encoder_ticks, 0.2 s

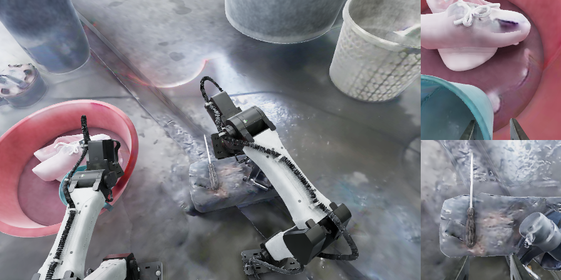R joints 26 84 96 -82 8 20, 279 -116 280, 37 3 -93, 9 -100 0, 40. L joints -2 66 54 -43 -25 -24, 297 291 193, 53 41 -75, 52 -85 -10, 33. Camera -96 -39 907, 55 -4 -84, -11 -99 -3
2348,2999,3142,1114,2137,2274,40,2025,2802,2662,1557,1763,1781,33

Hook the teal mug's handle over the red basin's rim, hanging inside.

2348,2999,3142,1114,2137,2274,40,1997,2793,2701,1424,1755,1727,34
